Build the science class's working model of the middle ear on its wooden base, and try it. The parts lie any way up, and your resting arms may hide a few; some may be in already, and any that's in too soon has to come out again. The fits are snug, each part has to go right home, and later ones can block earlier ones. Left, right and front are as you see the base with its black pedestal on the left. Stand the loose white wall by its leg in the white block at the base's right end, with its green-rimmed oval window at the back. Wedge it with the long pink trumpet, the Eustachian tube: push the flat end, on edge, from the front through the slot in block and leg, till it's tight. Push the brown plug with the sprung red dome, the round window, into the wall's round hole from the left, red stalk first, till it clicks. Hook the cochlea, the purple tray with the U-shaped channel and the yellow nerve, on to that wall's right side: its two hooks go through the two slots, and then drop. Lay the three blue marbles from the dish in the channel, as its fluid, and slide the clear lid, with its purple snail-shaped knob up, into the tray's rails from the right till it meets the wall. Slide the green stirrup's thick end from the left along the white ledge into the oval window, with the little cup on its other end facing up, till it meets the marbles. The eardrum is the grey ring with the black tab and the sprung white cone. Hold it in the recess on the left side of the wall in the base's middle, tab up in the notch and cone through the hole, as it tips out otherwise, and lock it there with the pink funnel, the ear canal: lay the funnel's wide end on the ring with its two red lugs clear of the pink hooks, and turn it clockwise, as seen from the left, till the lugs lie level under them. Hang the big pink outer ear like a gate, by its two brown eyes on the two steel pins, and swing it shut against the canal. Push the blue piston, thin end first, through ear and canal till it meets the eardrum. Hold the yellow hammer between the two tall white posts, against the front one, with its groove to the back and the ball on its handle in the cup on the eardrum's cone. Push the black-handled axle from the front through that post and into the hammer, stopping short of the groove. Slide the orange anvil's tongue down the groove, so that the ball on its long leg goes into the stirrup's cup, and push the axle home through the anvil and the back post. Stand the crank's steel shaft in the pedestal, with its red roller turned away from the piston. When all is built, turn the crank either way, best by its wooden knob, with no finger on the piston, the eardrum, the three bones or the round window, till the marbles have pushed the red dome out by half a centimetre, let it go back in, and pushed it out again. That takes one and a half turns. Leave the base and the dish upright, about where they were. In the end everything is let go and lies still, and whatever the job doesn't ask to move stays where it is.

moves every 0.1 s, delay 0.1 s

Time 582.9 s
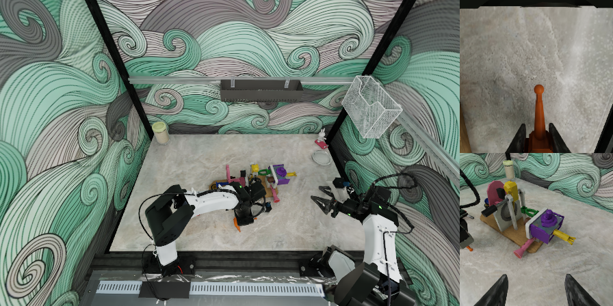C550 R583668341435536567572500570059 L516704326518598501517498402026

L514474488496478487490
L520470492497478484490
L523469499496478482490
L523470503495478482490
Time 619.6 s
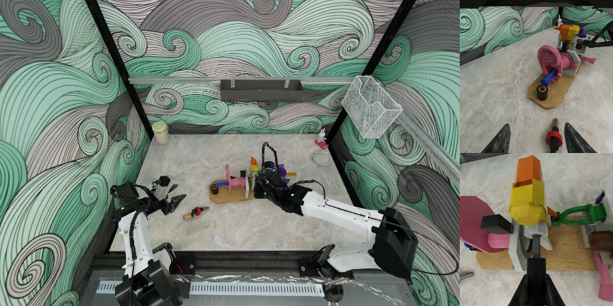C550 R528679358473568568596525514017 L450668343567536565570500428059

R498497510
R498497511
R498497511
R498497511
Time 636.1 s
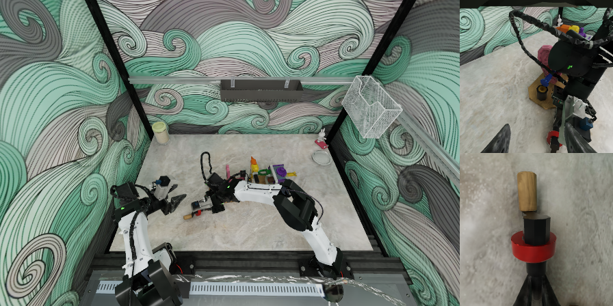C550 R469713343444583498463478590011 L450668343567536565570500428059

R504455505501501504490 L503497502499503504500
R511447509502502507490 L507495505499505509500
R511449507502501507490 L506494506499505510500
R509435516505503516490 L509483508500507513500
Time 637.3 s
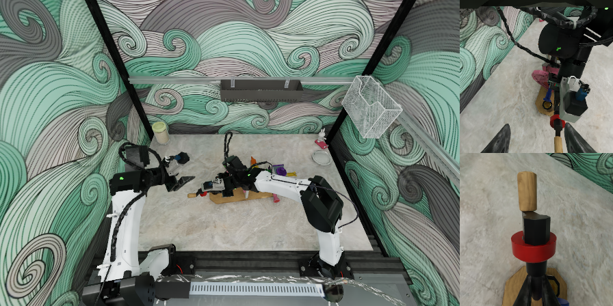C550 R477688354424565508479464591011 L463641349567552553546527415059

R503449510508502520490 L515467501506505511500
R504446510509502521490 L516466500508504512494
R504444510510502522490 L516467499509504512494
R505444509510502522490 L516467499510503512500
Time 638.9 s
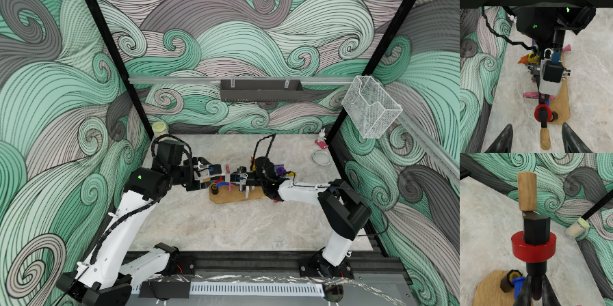C550 R490671360404523519504446584011 L484638343565561546514549414054

R513468495507501511490 L502506505505500500500
R513470494507501510490 L502506504505500500500
R512470495507501510490 L502504504504500500500
R512470495507501509490 L502504505504500500500
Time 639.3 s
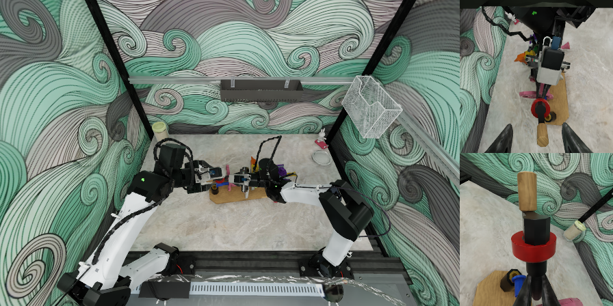C550 R493671359404519519506445583011 L484642343565561545514549414054

R512471495507501509490 L502504505504500500500
R512471496507502509490 L502505504504500500500
R510471497506502509490 L502503504504500500500
R508471497506502508490 L502499504505500500500
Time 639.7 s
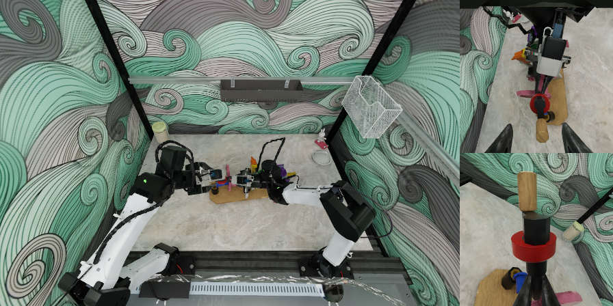C550 R495671358403517519507445583011 L484645343565561545514548414054

R507471498506502508490 L502497504505500500500
R506471498506502507490 L502496504505500500500
R506472498506502507490 L501497504504500500500
R506473498506502507490 L501497504504500500500
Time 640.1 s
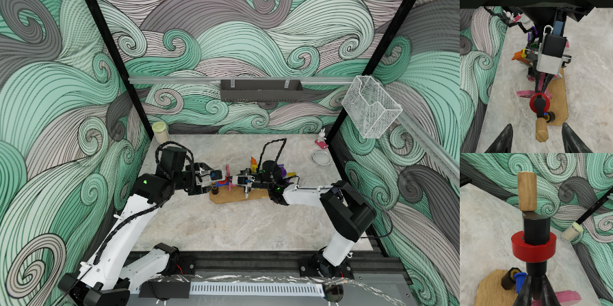C550 R495670358403515519507444583011 L484645343565561545514549414054

R505475499505501506490 L501498503503500501500
R503483501504501504490 L501498502
R502493501 L500499502
hold
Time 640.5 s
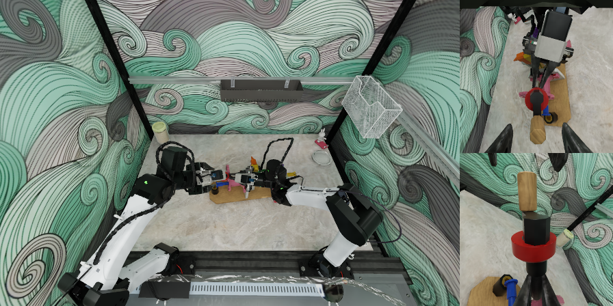C550 R496663358402508521512440579011 L484644344565560547514552415054

R500503500
R500503500
R500503500
R500503500
R500503501
R500502501
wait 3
R500502500 L507502506501500499500
L514505511503500498500
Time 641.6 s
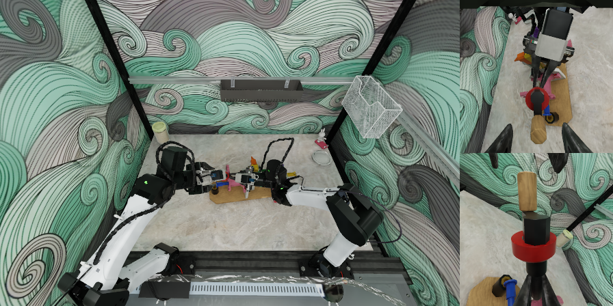C550 R496663358402509520511440579011 L485644344565560547513552416054

L512505512503499499500
L512510511500498499500
L510510511499497499500
L511512509499497499500
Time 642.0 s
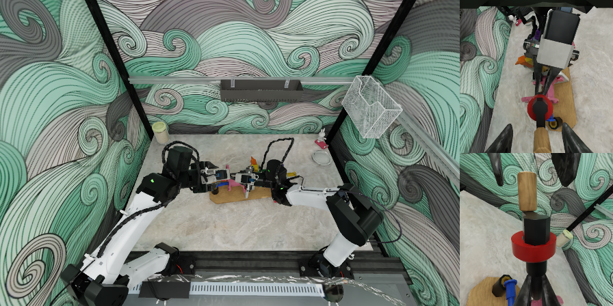C550 R496663358403509520511440579011 L489646347565559548512554417054

L507510507498497499500
L506508506
L506506507
L507509506
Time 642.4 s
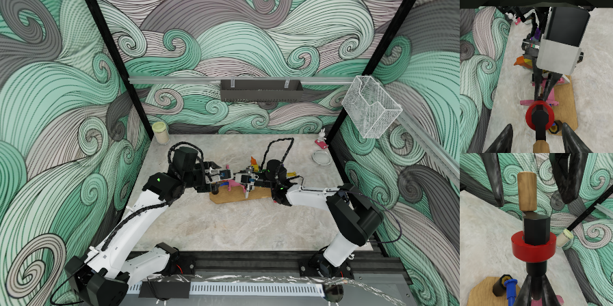C550 R496663358403509520511441580011 L491649348565559548513554417054

L507510506
L506509505
L506508505
L504506504
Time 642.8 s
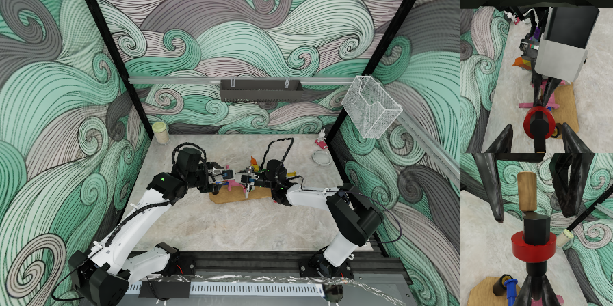C550 R496663358403509520511441580011 L493651350565559548513554417054

L503505503
L502504502
L501504501
L501504501
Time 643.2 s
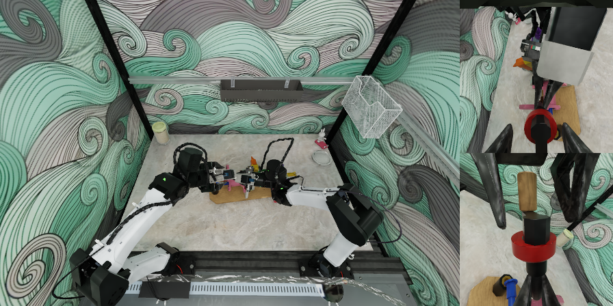C550 R496663358403509520511441580011 L493651350565559549513554417054

L501504500
L501503500
L501502500
hold
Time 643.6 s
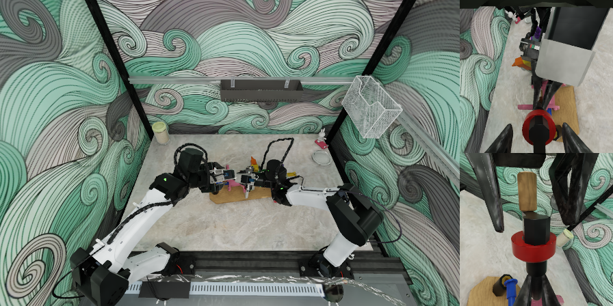C550 R496663358403509520511441580011 L493652350565559548514553416054

hold
hold
L500500500500500501460
L500500500500500501460
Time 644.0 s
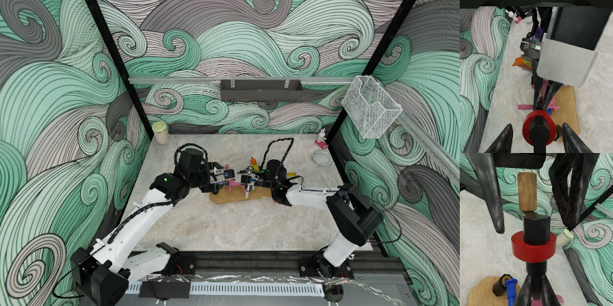C550 R496663358403509520511441580011 L494652350565559549515553416035

L500500500500501501465
L499499500500500500480
L499499500500500501481
L499499500500500500481
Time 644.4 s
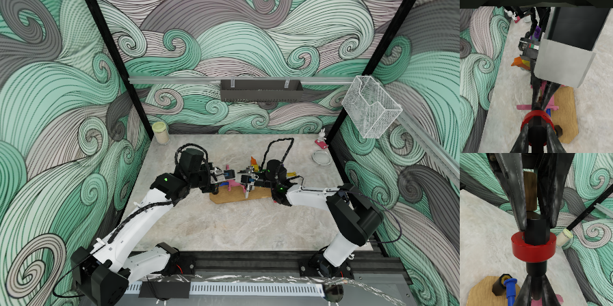C550 R497663358403509521512440579011 L494653350564559548515552416019

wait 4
R499500500499500500522
R499500500499500500522
R499500500499500500517
L501496501
L501494502
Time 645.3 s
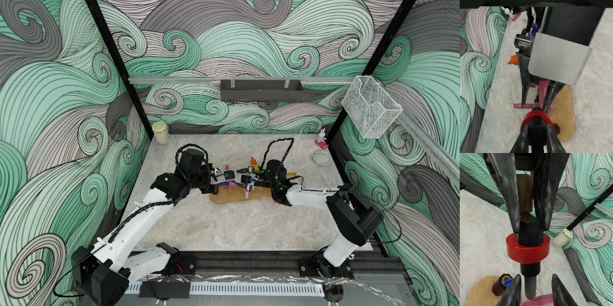C550 R497663358403509521512440579032 L493654350564561547514551415019

L501494502
R508499499 L502494502
R515499497 L502494502
R524499494 L501494502
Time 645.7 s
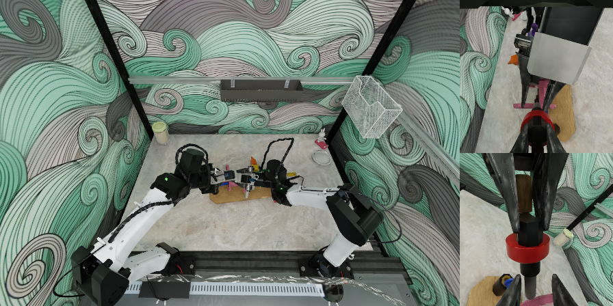C550 R498663358403509521512441580032 L493654350564561547514551415019

R531497492 L501495502
R531496491 L501495501
R529498490 L501496501
R525504492495504499500 L494508503494499504490
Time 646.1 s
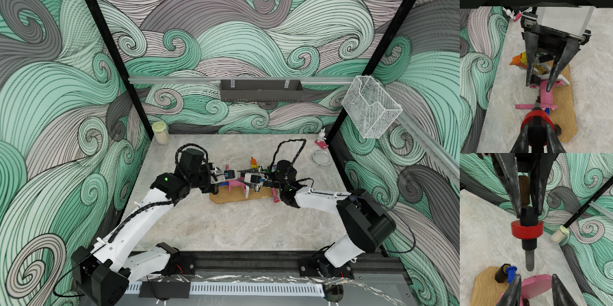C550 R507661357403508523514441579032 L494653350564560548514552416019

R522510494490509499500 L488520505487498509490
R523514494485515500500 L481529509479497513490
R526517496482519500500 L476536508474497516490
R529520496480521500507 L473535505472498515490
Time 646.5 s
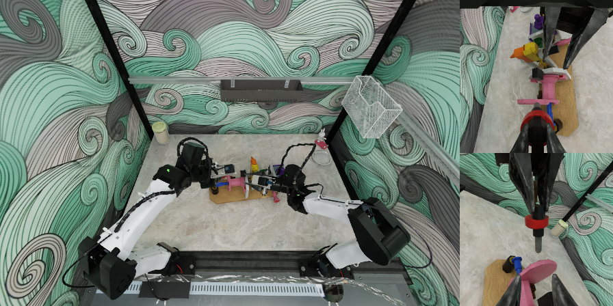C550 R514664354406510531522449583032 L490656356557570543514543411019

R530521496479522499507 L473531501471499513490
R531524496478523499511 L473529499471499511490
R532526495477523498507 L474528498471499510490
R531529494477523498510 L475533500473499508490
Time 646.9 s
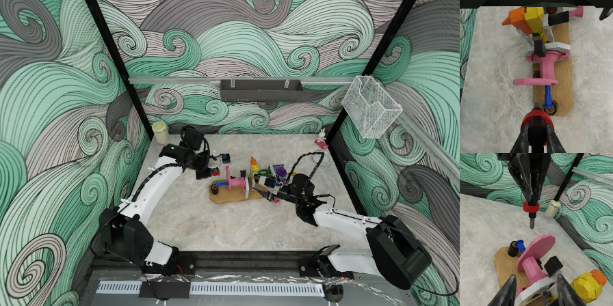C550 R524667351414517548540465585045 L483661364546584529514526404019

R531530493477523497507 L476537502475499506490
R523527496482517497500 L483531495480500504490
R525527495481517497507 L487535488482501502490
R525528495481517497507 L491535483484501501490
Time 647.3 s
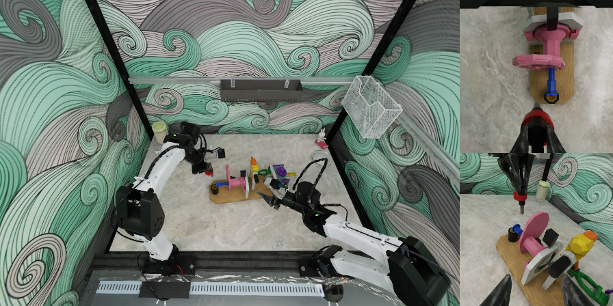C550 R530671349422525558553477582054 L477669369541589519515513402019

R522525493484514497500 L493532483485501500490
R522522491485514498500 L498533482486501501490
R522522491486515498500 L504529483488501500490
R519519491488512498500 L505523483490501500490
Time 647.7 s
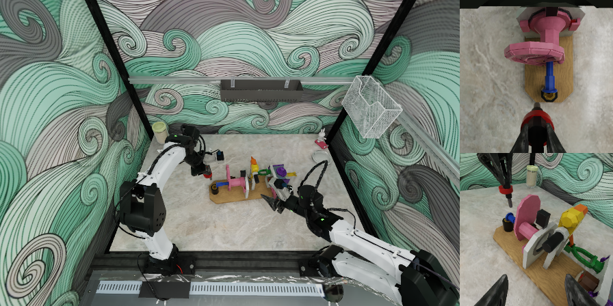C550 R537674346431533565565489575059 L475675369541590514515508401019

R518517493489512498500 L507520484490500500490
R518516494489511498500 L510518483490501500490
R516515494490510498500 L511519483489500500490
R512512495493508498500 L507519482488499500490
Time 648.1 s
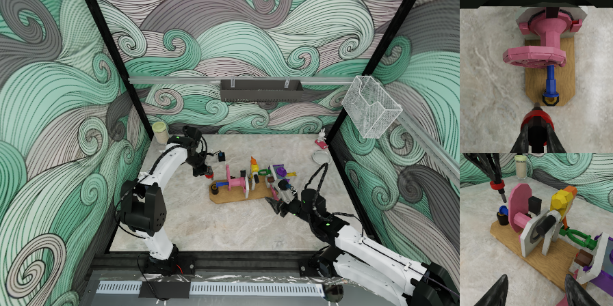C550 R541676344438539568572495569059 L478675370541590515513510401019

R511511496493507499500 L505518483488499501490
R511509497494507499500 L504517482488499501490
R511506497495507499500 L505516482489499501490
R508505498497505499500 L505515483489499501490
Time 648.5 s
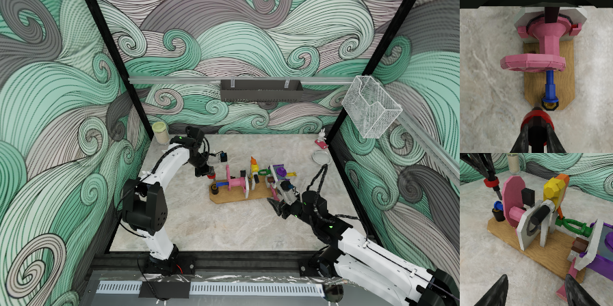C550 R543677343441542569576499565059 L479676370542590514513509401019

R505504499498504499500 L506514484489499501490
R504504500499502499500 L504515484489498501490
R503503500 L502514484490498501490
R502502500 L500512485490498501490
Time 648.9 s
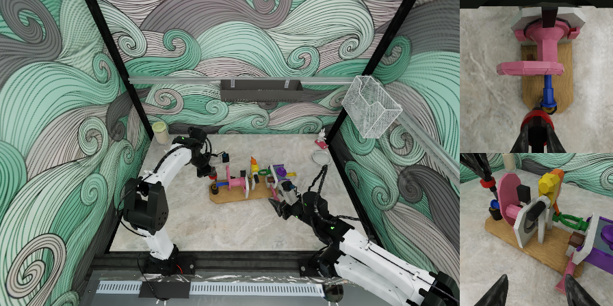C550 R544678343443543570578500563059 L481677370542590513514508401019

R502503500 L499512484490499501490
R502502501 L499512484490499501490
R502502500 L499512484490499501490
R501502500 L499512484491499501490
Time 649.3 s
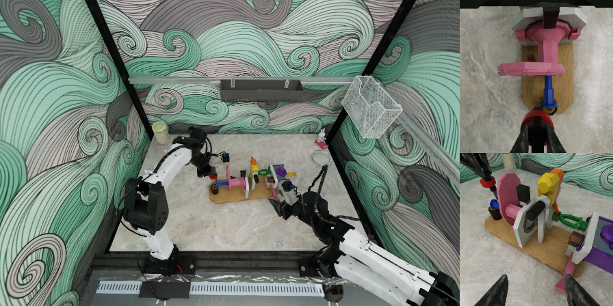C550 R544678343443543570578500563059 L481677370542590513514507401019

R501502500 L499510486492500501490
R501502500 L500509487493500501490
R500502500 L500508488493500501490
L500506488494500501490
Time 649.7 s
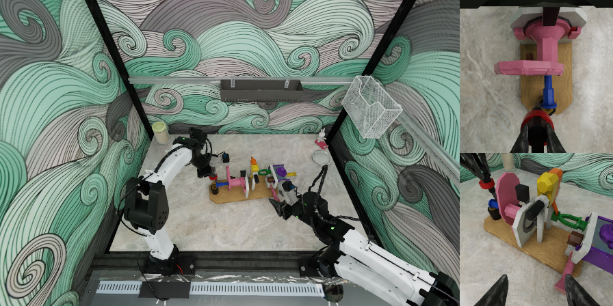C550 R545678343444543570578500562059 L481678369542590512515506401019

L500506488494501501490
L500505488494501501490
L499505488494501501490
L499504489495501501490
L499504489495501501490
L499504489495501501490
L499504489495501501490
L499504489495501501490
L499504489495500501490
L499504489495500501490
L499504489495500501490
L499504489495500500490
L499503489495500500490
L499503489495500500490
L499502489495500500490
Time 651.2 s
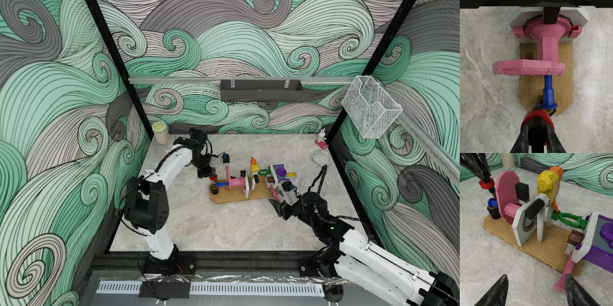C550 R545679343444544570578500562059 L481679369541590512515506401019

L499502489495500500490
L496503489495500500490
L493503489495500500490
L491503488495500500490
L488502488495500500490
L487501487495500500490
L492492505504500498490
L493489522512499499490
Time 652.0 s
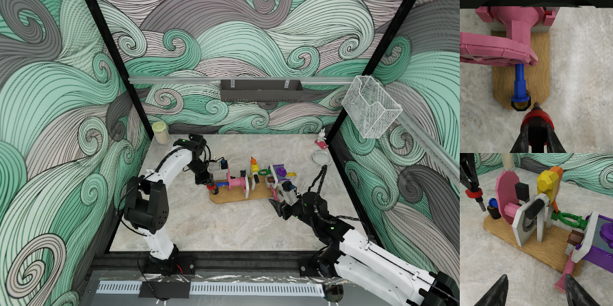C550 R545679343444544570578500562059 L479683358539592494515487402019

L497485535519500498490
L498485540521499497490
L499485542522499497490
L499485542522500497490
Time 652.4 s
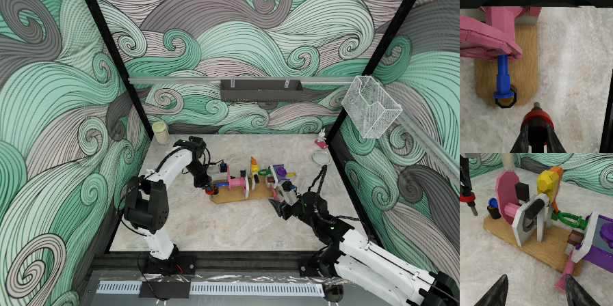C550 R545679343444544570578500562059 L478683355538592489515482403019

L499485541522500497490
L500485538521500497490
L502485534519500498490
L503487528516500498490
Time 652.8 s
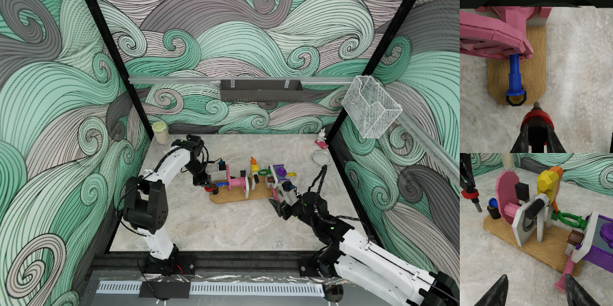C550 R545679343444544570578500562059 L477682360540592497515490402019

L504491523512500499490
L503497516507499499490
L502500511505499500490
L501501506
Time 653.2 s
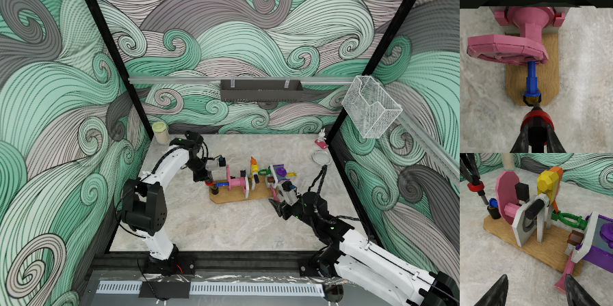C550 R545678343444544570578500562059 L477680364541591505515499401019

L501502503
L501502500
L501502498
L501502497
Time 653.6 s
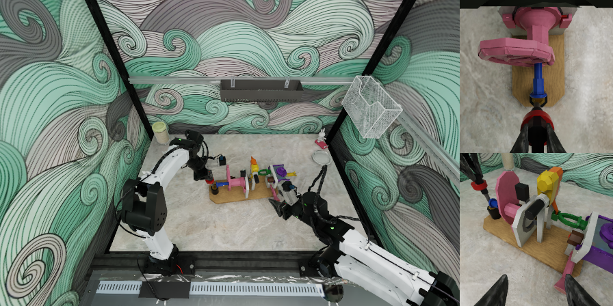C550 R545678343444544570578500562059 L477679366541591508515502401019

L501502497
L500502497
L500502498
L500502498
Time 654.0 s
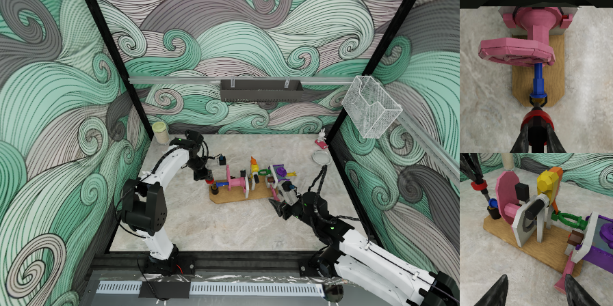C550 R545678343444544570578500562059 L477679366541591508515501401019

L500502498
L499502498
L504502498498501500490
L509502498498502500490
L511502499
L512502500
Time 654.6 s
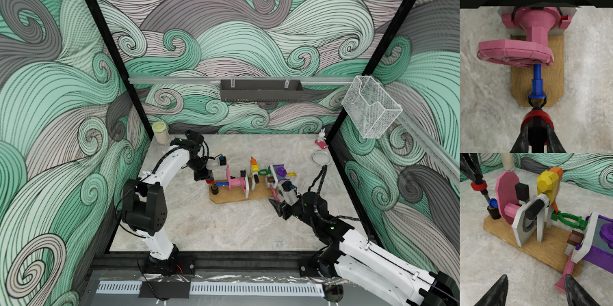C550 R545678343444544570578500562059 L478679365541591507515501401019

L509502502
L508502504
L505502505
L504501506
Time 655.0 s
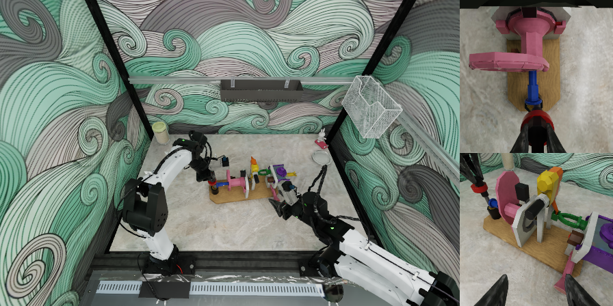C550 R545678343444544570578500562059 L481680364541591505514499401019

L501501506
L498501506
L497502506
L497503505
L497506505
L496508505
L496508504
L497508503
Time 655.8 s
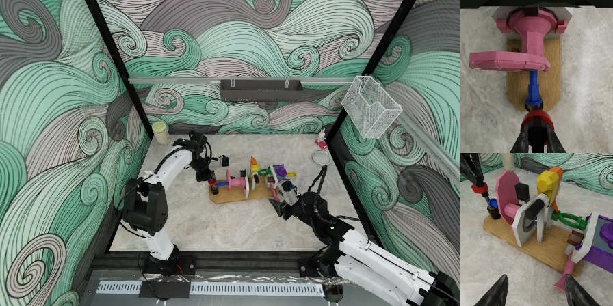C550 R545678343444544570578500562059 L480680364541591506515499401019

L498506503
L499505504
L499505504
L499505504
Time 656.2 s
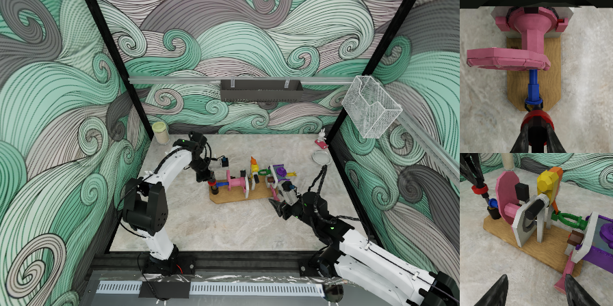C550 R545678343444544570578500562059 L480681364541591506515500401019

L499505503
L499504502
L500502501
hold
